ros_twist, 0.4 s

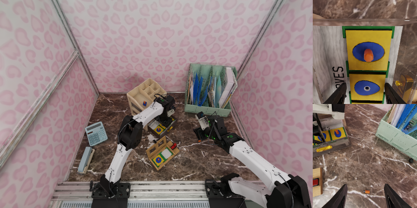R 301 -198 152, 67 23 -71, 41 -91 9, 64. L 388 9 65, 9 -8 -99, -68 -73 0, 61. Camera -117 55 887, 64 1 -77, 0 -100 -1

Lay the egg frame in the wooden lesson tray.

right_twist: {linear: {x: 0.000, y: 0.000, z: 0.000}, angular: {x: 0.00, y: 0.00, z: 0.00}}
right_gripper: {position: 0.064}
left_twist: {linear: {x: 0.000, y: 0.002, z: 0.000}, angular: {x: 0.00, y: 0.00, z: 0.00}}
left_gripper: {position: 0.062}
